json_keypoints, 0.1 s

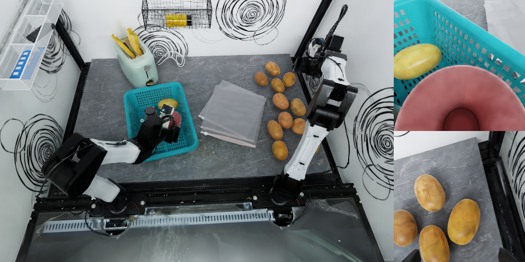R 540 -497 137, 64 6 -76, -15 -97 -20, 77. L 308 102 81, 76 -41 -51, -47 -88 0, 76. Camera -198 27 901, 49 -3 -87, -5 -100 1
{"right": {"points": [463.4, -504.8, 228.7, 547.4, -450.3, 146.8, 533.3, -544.1, 127.2]}, "left": {"points": [217.3, 150.3, 142.4, 285.6, 59.4, 81.1, 330.9, 143.7, 81.3]}}

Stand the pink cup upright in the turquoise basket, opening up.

{"right": {"points": [463.5, -504.9, 229.0, 547.4, -450.3, 147.0, 533.3, -544.2, 127.4]}, "left": {"points": [216.6, 150.3, 141.8, 281.3, 52.5, 80.8, 333.8, 150.2, 80.7]}}
